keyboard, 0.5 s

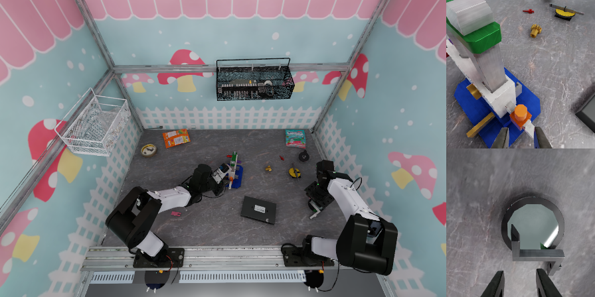R 422 804 343, 17 98 10, 55 -1 -83, 31. L 18 783 436, 71 51 48, 57 -1 -82, 24. Camera 876, 0 78 63, 100 0 0

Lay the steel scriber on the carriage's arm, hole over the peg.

-
